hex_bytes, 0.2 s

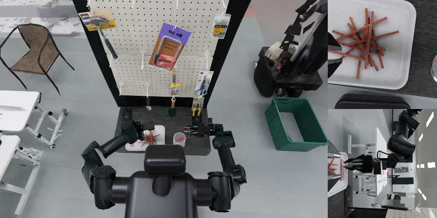R 132 1159 611, -99 9 6, 6 0 100, 25. L -177 1300 622, 21 98 3, 12 1 -99, 15. Camera 1394, -2 83 56, 100 2 0

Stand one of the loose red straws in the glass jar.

800800800800800800C7398F7FC84278B683B7CDDC
